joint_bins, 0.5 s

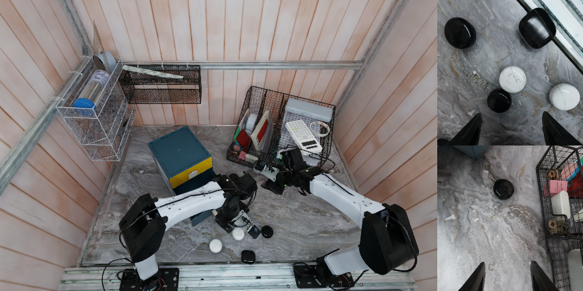R joints 20 84 56 -28 -16 -40, 330 -135 109, 39 45 -80, 87 -46 17, 50. L joints -57 101 78 -61 10 78, 162 2 94, -10 -19 -98, -69 72 -7, 67. Camera -111 66 888, 63 -1 -78, -2 -100 0

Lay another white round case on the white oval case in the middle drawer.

128 128 128 128 128 128 128 128 141 134 130 128 132 177
